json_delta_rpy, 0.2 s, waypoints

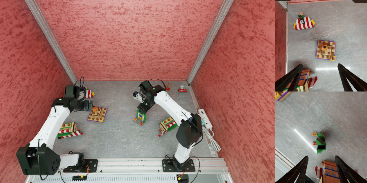R 319 -93 168, 16 20 -97, 77 -64 0, 68. L 324 305 191, 50 1 -87, -5 -100 -3, 90. Camera -122 -36 893, 63 -1 -77, -1 -100 1

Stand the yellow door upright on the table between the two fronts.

{"right": {"position": {"x": 1.9, "y": 5.1, "z": -24.2}, "rotation": {"roll": 0.3, "pitch": 0.3, "yaw": 0.0}}, "left": {"position": {"x": -0.1, "y": -0.1, "z": -0.1}}}
